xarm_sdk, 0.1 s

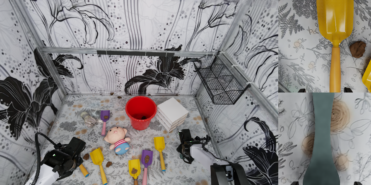R 236 -341 25, 21 -27 -94, -77 -64 1, 59. L 159 301 121, 24 24 -94, 70 -72 -1, 41. Camera -59 -12 893, 68 -4 -73, -3 -100 3
right.set_servo_cartesian([235.7, -341.4, 25.2, 179.2, -20.1, -50.2])
right.set_gripper_position(538)
left.set_servo_cartesian([159.2, 300.8, 121.3, -179.5, -19.8, 44.0])
left.set_gripper_position(372)

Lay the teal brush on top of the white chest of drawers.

right.set_servo_cartesian([235.6, -339.6, 24.9, 179.7, -19.6, -50.0])
right.set_gripper_position(534)
left.set_servo_cartesian([159.2, 300.6, 121.1, -179.5, -19.8, 43.9])
left.set_gripper_position(377)
